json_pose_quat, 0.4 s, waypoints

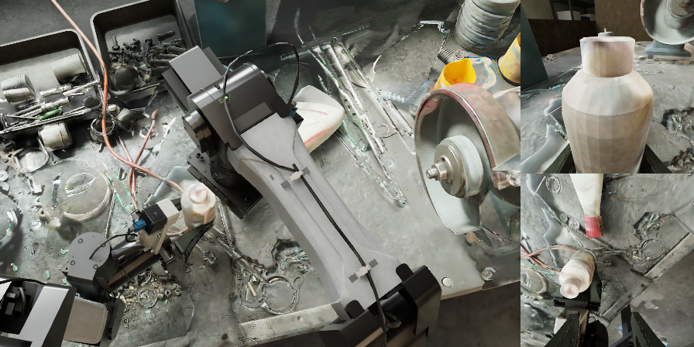R 334 -99 219, 2 6 -100, -83 -55 -5, 47. L 366 -40 73, 41 -91 -9, -91 -41 -2, 52. Camera 78 -76 903, 37 -9 -92, -23 -97 0
{"right": {"position": [0.334, -0.099, 0.219], "rotation": [0.032, -0.881, 0.472, 0.004], "gripper": 0.047}, "left": {"position": [0.366, -0.040, 0.073], "rotation": [0.359, 0.616, -0.408, 0.570], "gripper": 0.052}}

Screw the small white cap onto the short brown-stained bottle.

{"right": {"position": [0.336, -0.101, 0.212], "rotation": [0.020, -0.881, 0.472, 0.008], "gripper": 0.048}, "left": {"position": [0.378, 0.011, 0.070], "rotation": [0.353, 0.613, -0.414, 0.573], "gripper": 0.012}}
